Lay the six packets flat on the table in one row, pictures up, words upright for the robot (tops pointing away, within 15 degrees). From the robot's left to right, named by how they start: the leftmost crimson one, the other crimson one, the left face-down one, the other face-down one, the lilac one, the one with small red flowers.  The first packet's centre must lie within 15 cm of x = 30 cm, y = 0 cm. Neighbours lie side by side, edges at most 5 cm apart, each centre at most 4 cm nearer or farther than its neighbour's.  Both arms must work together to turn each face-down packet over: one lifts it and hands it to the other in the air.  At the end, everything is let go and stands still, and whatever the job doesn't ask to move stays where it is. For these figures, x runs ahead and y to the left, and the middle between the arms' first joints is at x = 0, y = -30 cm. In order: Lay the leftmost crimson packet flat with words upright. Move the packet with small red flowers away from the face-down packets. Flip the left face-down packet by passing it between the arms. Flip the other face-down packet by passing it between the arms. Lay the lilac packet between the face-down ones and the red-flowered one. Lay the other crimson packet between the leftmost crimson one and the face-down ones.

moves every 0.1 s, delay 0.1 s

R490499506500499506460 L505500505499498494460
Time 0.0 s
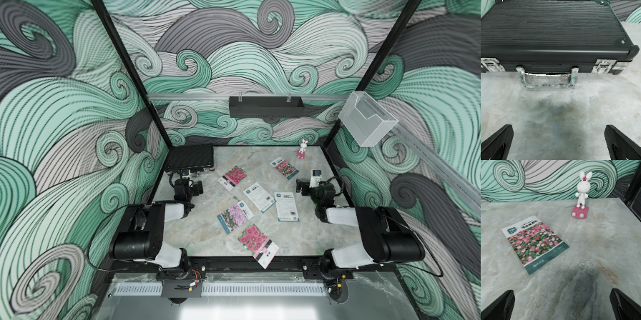C550 R588679361501540592600501498091 L427685361488553584599501514091

R480499511499498511460 L510499511499497489460
R455498522497497524466 L523498523497492476465
R434494531496495534487 L535497533496488466485
R417493533492495542493 L545499536492484457492
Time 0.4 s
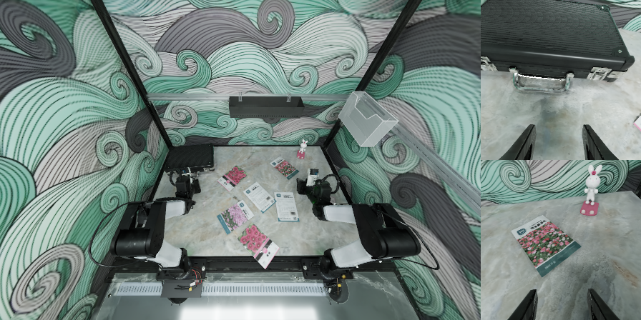C550 R581680365494542591599512501043 L431684365491555583598489518042

R411496528488496546500 L549502532489480452500
R407500519483497547500 L552505526484477450500
R406503512479498546500 L555508521481475450500
R405504504475499544500 L557508515478473451500
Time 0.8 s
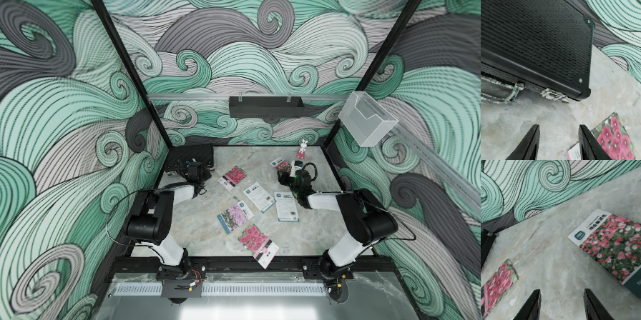C550 R556678373473542587588547505039 L445681377501559581583455532038

R405504499473499543500 L558509511476471453500
R406505491471500540500 L551514504476473459500
R408507485469500537500 L544519499477474465500
R421512482471501531500 L527524494481480476500
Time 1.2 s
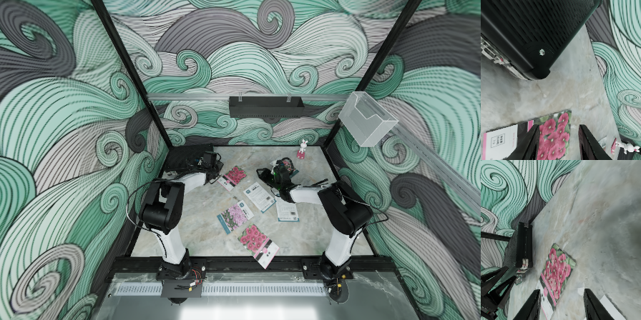C550 R521679374449545573558581491039 L467679386515569571541430559038

R433514482473501526500 L514525492485486485500
R458516488480502517500 L505518493491491492500
R476515494486502511500 L502510496494495496500
R490508499492502506500 L501506498496498498500
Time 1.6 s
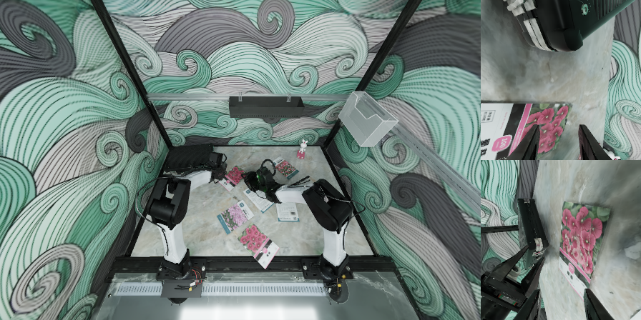C550 R500684368437548562539588471039 L472685385517574565521433571038

R494502502496501504500 L501505498497499499500
R495498504 L501505498
R496497504 L501505499
R496498503 L501505499
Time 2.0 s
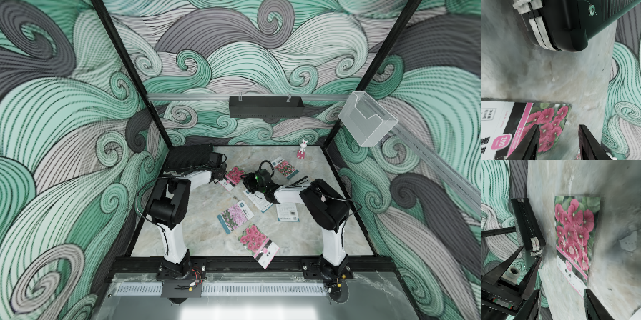C550 R499685367437549560535587466039 L472685384517575564519434572038

R496498503 L501503499
R497498503
R498499502
hold
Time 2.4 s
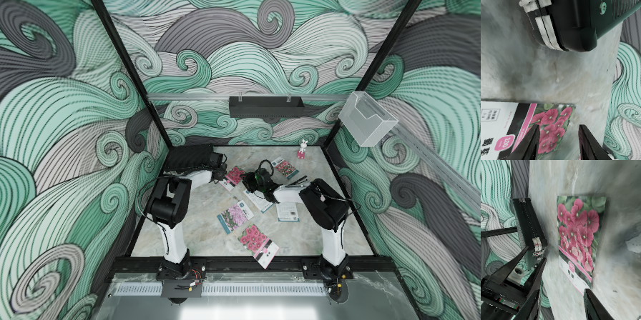C550 R499685368436548561534588466039 L472686384516576563519435574038

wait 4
R499506501 L500505500
R499511502 L499511501
R497522503 L498522500
R496527504501499500500 L497533499
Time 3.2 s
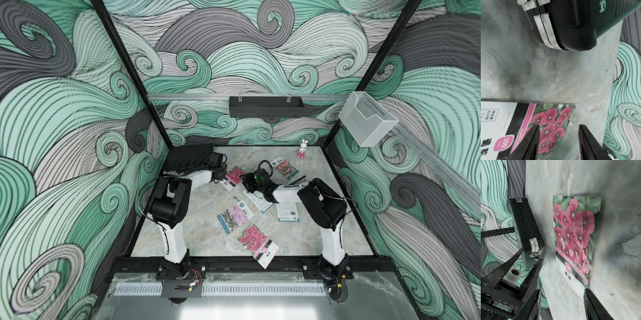C550 R498687368437549560535587466039 L472686384517576563519435574038

R496524505 L496536496498500501500
R497518504502499501500 L495534494
R498508503 L495521496499500501500
R500510499 L495513496
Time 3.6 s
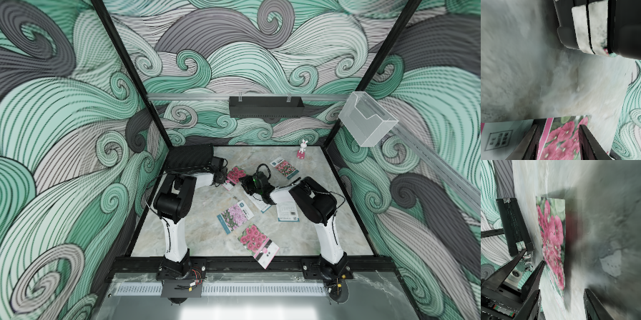C550 R497695369436549559535587465039 L472696383516578561519437575038

R502510497 L495513494
R502510497 L495513493
R503510497498499497500 L495513493497500501500
R503510496498499497500 L495513493497500501500
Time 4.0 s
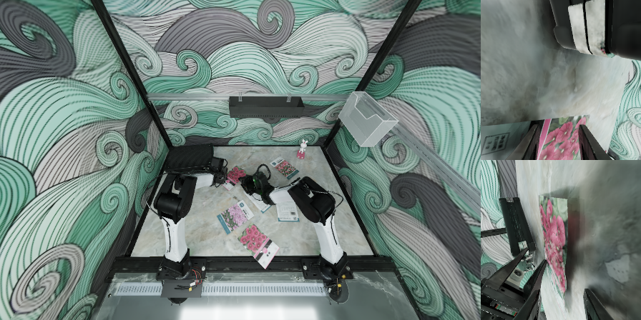C550 R497695370435547560534588467039 L472696384517576563519435574038

R503510496498499497500 L495513493497500501500
R503510496498499497500 L496513492497501501500
R503510496498499497500 L497513492496501502500
R502510496498499497500 L497513491495501502500
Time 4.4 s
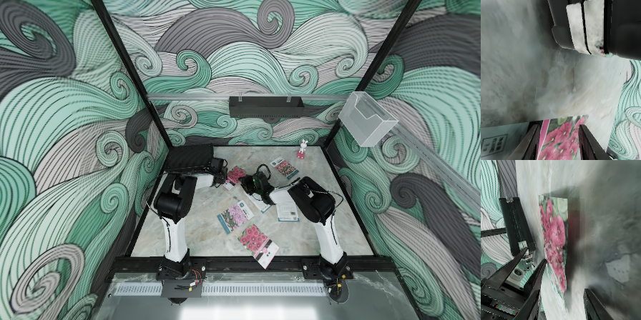C550 R497695370435547560534588467039 L472696384517575564519434572038

R502510496498500498500 L497512491495500502500
R503510496498500498500 L497512492495500502500
R503509497497500498500 L497511492495500502500
R503509497497500498500 L497511492495500502500
R502509496497500498500 L497511492495500502500
R502509497497500498500 L498511492495500501500
R503509497 L498510493495500501500
R503508497 L498511492495500501500
R502508497 L497510493495500501500
R502507497 L497510493495500502500
R502507497 L497510493495500502500
R502506498 L497510493495500502500
R502506498 L497510493495500501500
R502506498 L497510493495500501500
R502506498 L497510493495500501500
R502506498 L497510493495500502500
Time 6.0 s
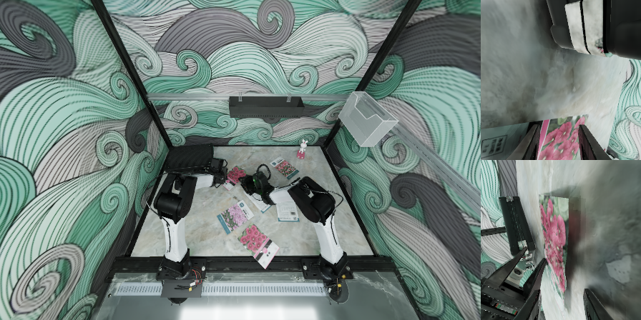C550 R497695370435547560534588468039 L472696385518575564519433572038

R502506498 L497510493495500502500
R502506498 L497510493495500502500
R502506498 L497510493495500502500
R502506498 L498510493495500502500
R500505500499500499500 L498510493495500501500
R498503502500500500500 L498510493495500501500
R493501507 L498510492495500502500
R488499511501500501500 L497510493495500502500
R485497515 L497510493495500502500
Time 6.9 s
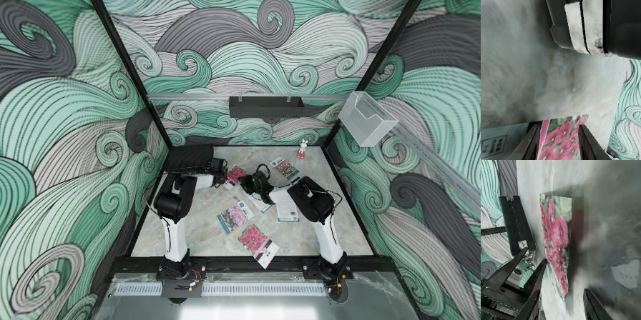C550 R495695371434547559534588468038 L472696385518575564519433572038

R484494517 L498510492495500501500
R485492515 L498510493495500501500
R485490514 L498510493495500501500
R489489510 L497509493496500502500
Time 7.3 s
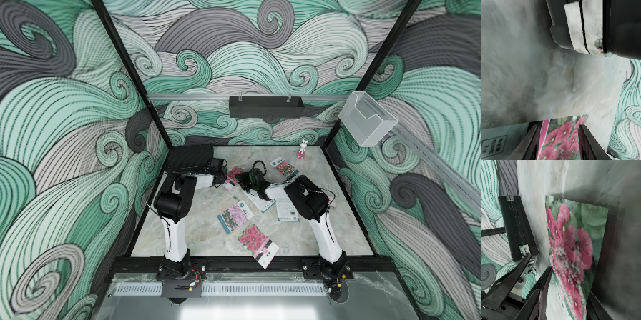C550 R491695375434548558535588467038 L472696385518574564519433572038

R490489508 L498507493496500501500
R492490505503502501500 L499499495497500501500
R493490505503502502500 L500492497498500500500
R493490504504502502500 L500488498
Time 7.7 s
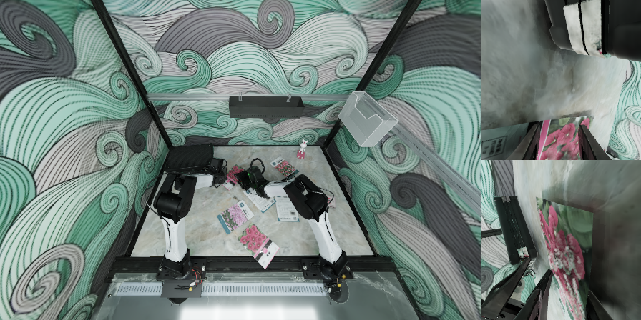C550 R490696376435550557536586465038 L472696385518574564519433572038

R493490504504502502500 L500484500500500500500
R493489504504502502500 L500484500
R493489504504502502500 L500484500
R493489505504502503500 L500484500
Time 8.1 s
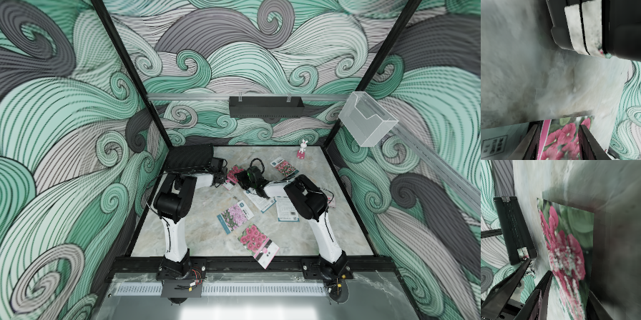C550 R490696377435550557536586465038 L472696384518575563520434573038

R493488505504502503500 L500484500
R493488505504502503500 L501484501
R493489505504502503500 L501484501
R493489504504502503500 L501484502
R493489504504502503500 L502485505503500499500
R494489504504502503500 L503485508505499498500
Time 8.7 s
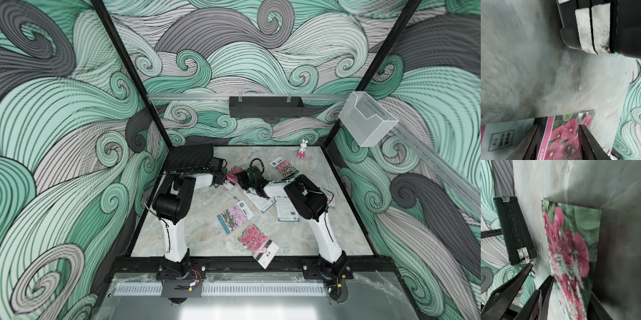C550 R490696377435550557536586465038 L471696382517578560521437575038

R494489504504502503500 L503485510506499498500
R494489504504502502500 L503485511506499498500
R494490504504502502500 L502486510506499498500
R494490504504502502500 L503486510506499498500
R494489504504501503500 L503487510505499498500
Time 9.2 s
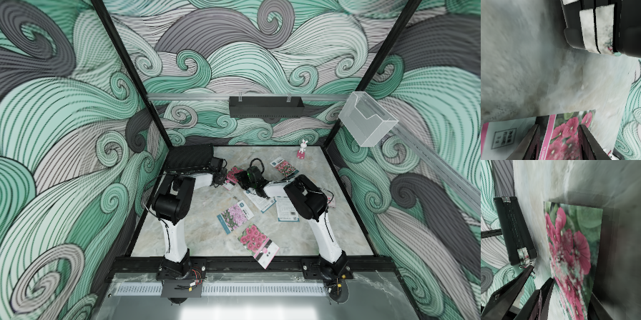C550 R490696377436550558536586465038 L471696382517579560521438576038

R495490504503501503500 L502487510505499498500
R495490503503501503500 L501489509505499498500
R495490503503501503500 L501492506504500499500
R496490503503501502500 L501496503
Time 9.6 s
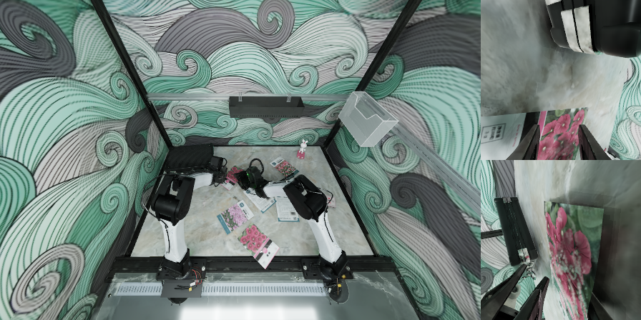C550 R490696377436550558536587466038 L472693383517576562520435574038

R496491503502500502500
R497491503502500502500
R497491502502500502500 L500502499
R498491502 L500502499
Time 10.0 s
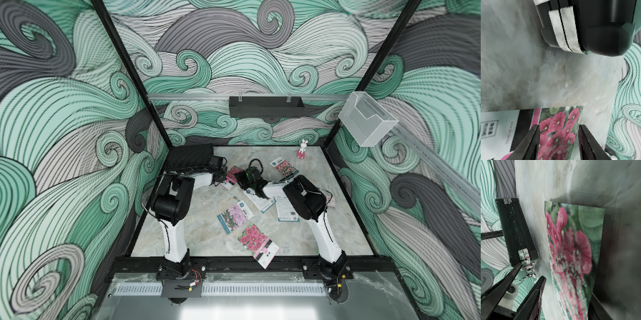C550 R489696377436550559536587466038 L472692384518575564519434573038

R498491502 L500502499
R498491502 L499502499
R498491502 L499502499
R498491502 L500502499
R498492502 L500502499
R498492502 L500502499
R498492502 L499502499
R498492502 L500502499
R498492502 L500502499
R498493502 L500502499
R498493502 L500502499
R499493503 L499502499
R500493503 L499502499
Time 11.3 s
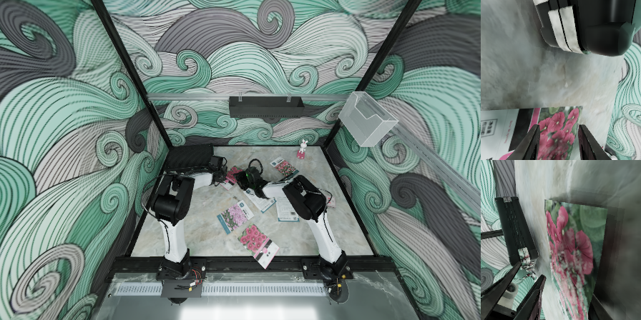C550 R489696377436550559536587466038 L472692384518575564519434573038

R500493503
R500493503
R500493503
R500493503
R500494503
R499492502501500501462 L499495500
R499490502501499501462 L499489501
R499484501502499502483 L493472500
R503490496499500500500 L487454500
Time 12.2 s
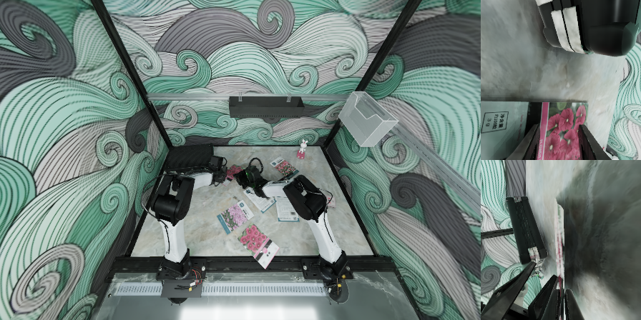C550 R488692378435546560533589468003 L472692384517576563520435573038

R501470497503499503500 L476439486500500500500
R498451497505498505500 L468432472
R490431495506493505499 L464442448
R482421493505488504499 L463457430497501500500
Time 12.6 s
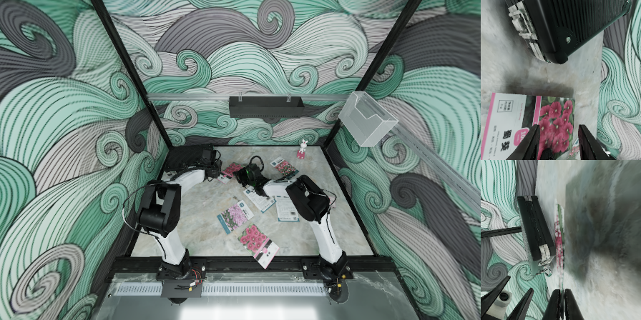C550 R487684378433542561531591471003 L464673380517573566519432571038

R471428486502479499499 L466479416494501500500
R463440478500471494499 L469488413493502500500
R460477466496463490499 L476496423494502500500
R458511456494458487499 L482501433495502500500
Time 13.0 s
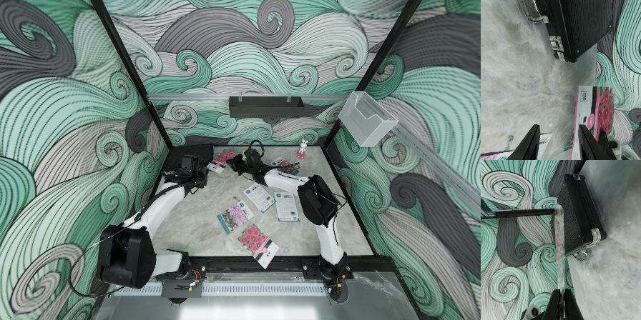C550 R477656379421534551530594484003 L452661356516573567518432571038

R462559452492458487499 L491507456495503500500
R467598452489461487499 L496511472494502500500
R479617456489468489499 L499510487495502500500
R488609464491475493499 L501508493496501499500
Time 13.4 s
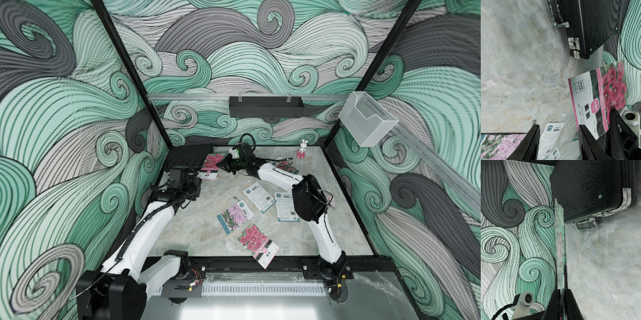C550 R465663370410540519540592495003 L448660343516574565519433571038

R494578474496483497499 L501505495497501499500
R496555482500488500499 L500503497
R497535488502492501499 L500503497
R498525491502494501499 L500503498
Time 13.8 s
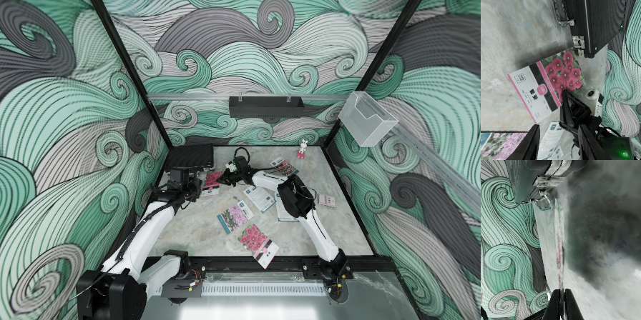C550 R463686364411545503545589495003 L448661342516575564520434573038

R499522491500496500499 L500502498
R500522490499496499499 L500502499
R501523490498497498499
R502524490497497498499
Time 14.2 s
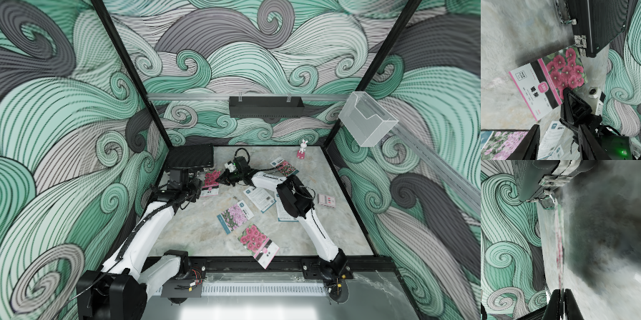C550 R462686364409542503542591498003 L448661342517576563520435573038

R502525489497497498499
R502525490497497498499
R501522491497497497499
R501514494498498498499
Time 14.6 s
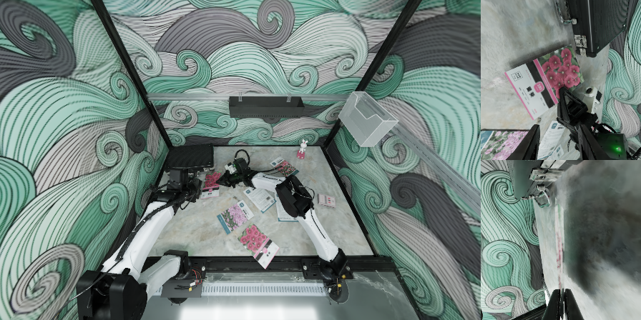C550 R463689362410543501543590498003 L448661342517576563519435573038

R500504497
R501498499
R501497500
R501498500
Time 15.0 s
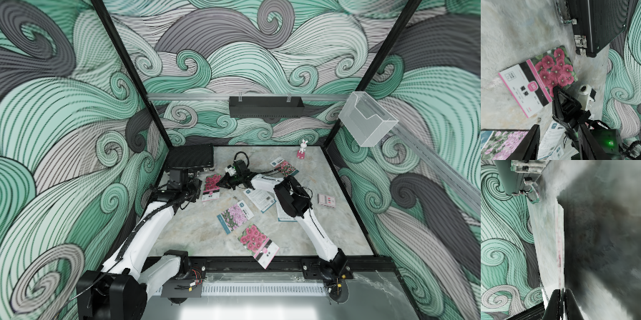C550 R463692361410544500544590497003 L448661342517576563519435573038

R501498500
R501498500
R501498500
R500497501
R500497501
R500496501
R500496501
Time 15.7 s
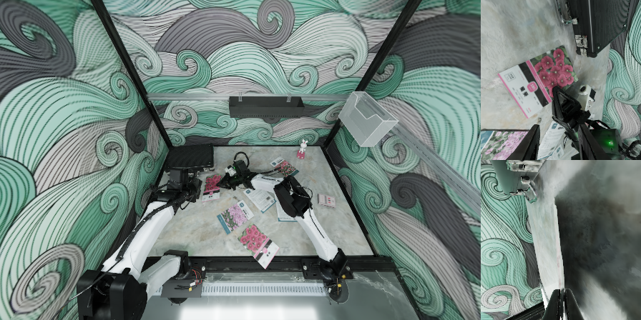C550 R463693361410544499544590497003 L448661342517576563519435573038

R500496501
R499497501501500499540
R499497501501500498540
R497498501501500493540
R495498502502501488540
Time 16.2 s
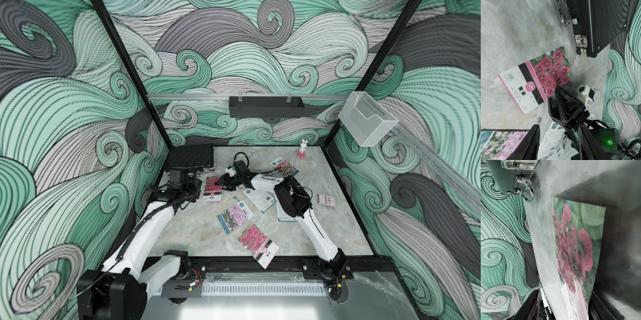C550 R463694360411546498546589496044 L448661342517576563519435573038

R501498501503501485537
R510506498501500483518
R527511496499500485500
R537504498499501489500
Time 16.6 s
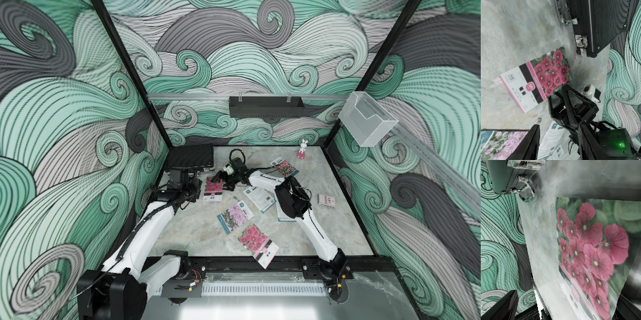C550 R462691361416554499554584499084 L448661342517576563519435573038

R543491500499502491500
R546478505500503493500
R546471523504508492500
R545468535508513490500
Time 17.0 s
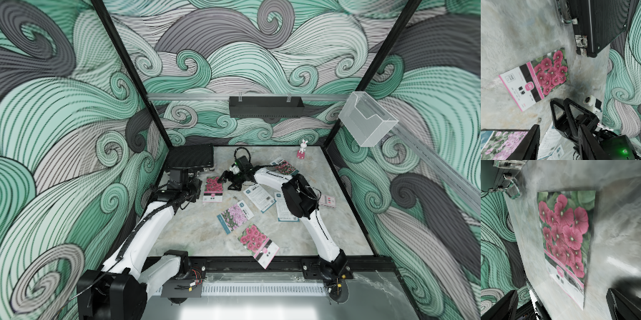C550 R474689360421562499562579497084 L448661342517576563519435573038

R552479553513520484500 L504499503501501500500
R558490566516525478500 L507498506501503499500
R568493574518529474500 L522495521503509498500
R575493575518531472500 L536491536506515496500
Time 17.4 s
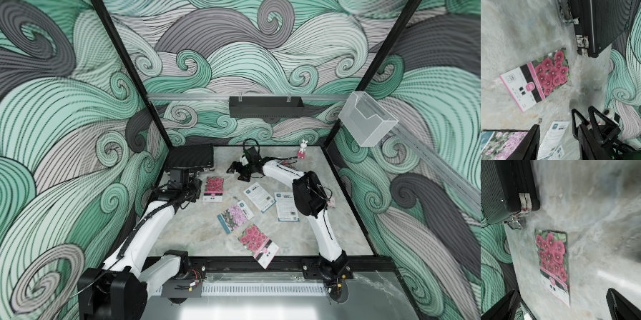C550 R488682374432571519571570494084 L448663342518577562520436574038

R583494570517532471500 L557486552510522493500
R589495564516533470500 L571480562514527491500
R593503557514533468500 L582481562516530490500
R596508552513533468500 L587484559517531489500
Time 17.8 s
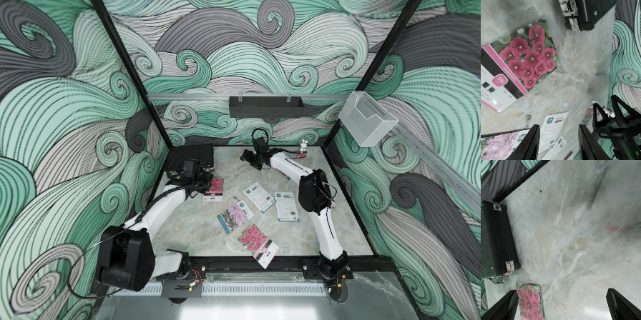C550 R510677395461578549583553482084 L464666355534575557531434569038

R598519546512533467500 L591490550517531488500
R601532541510534467500 L593494545517531488500
R604539534510535466500 L595500535517531487500
R606538529510535466500 L596503529517531487500
